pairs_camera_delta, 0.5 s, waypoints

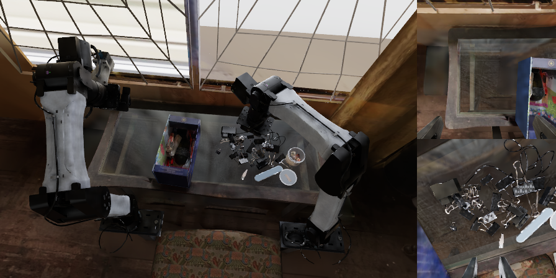R 149 -26 820, 3 36 93, 88 43 -19, 24. L -283 -111 699, 1 2 100, 100 9 -2, 95. Camera 867, 2 -50 -87

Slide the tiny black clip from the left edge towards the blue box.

R: position x=-97 y=+43 z=+96 rotation rx=-9.0 ry=+2.9 rz=+11.4 grip=-1
